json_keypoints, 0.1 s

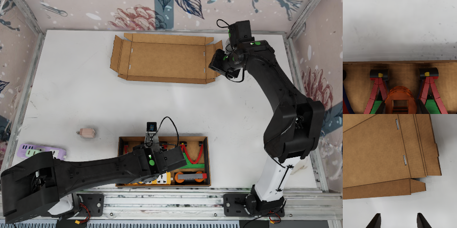R 471 -185 129, 38 26 -89, -24 -90 -37, 42. L 176 43 57, 50 3 -87, 1 -100 -3, 33. Camera -12 -4 847, 38 -2 -92, 0 -100 2
{"right": {"points": [425.5, -216.1, 234.9, 478.8, -156.9, 140.0, 464.1, -212.1, 117.2]}, "left": {"points": [116.7, 39.6, 160.6, 176.5, 16.9, 55.7, 176.2, 70.0, 57.5]}}

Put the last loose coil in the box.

{"right": {"points": [425.3, -216.0, 234.9, 478.6, -156.7, 140.0, 463.8, -212.3, 117.1]}, "left": {"points": [120.0, 38.1, 152.1, 180.5, 29.9, 48.3, 180.2, 49.9, 48.5]}}
